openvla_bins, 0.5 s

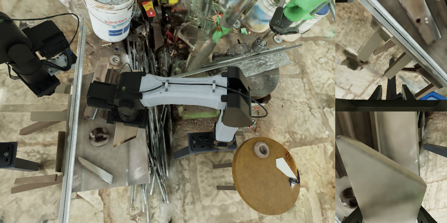R -135 34 682, -19 34 92, 98 16 15, 76. L -362 -69 600, -24 30 92, 71 70 -4, 32. Camera 747, 25 -32 -91

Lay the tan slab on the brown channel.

112 85 142 125 133 140 94 96 130 110 119 137 153 88
